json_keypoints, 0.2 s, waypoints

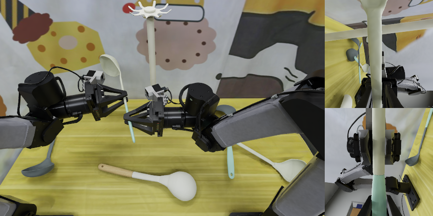R 219 58 205, -4 100 4, 9 5 -99, 20. L 289 82 218, 29 -96 -4, -11 -8 99, 21. Camera -55 -26 552, 67 -1 -75, -1 -100 0
{"right": {"points": [224.5, -62.2, 200.4, 217.3, 56.7, 225.3, 221.1, 58.5, 185.5]}, "left": {"points": [253.9, 197.0, 222.6, 286.7, 80.8, 238.2, 291.4, 84.0, 197.5]}}

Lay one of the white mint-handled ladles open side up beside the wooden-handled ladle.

{"right": {"points": [224.4, -62.3, 202.5, 218.3, 57.1, 217.0, 220.0, 57.9, 197.1]}, "left": {"points": [251.1, 199.0, 218.1, 284.6, 83.4, 223.5, 286.8, 84.9, 203.7]}}
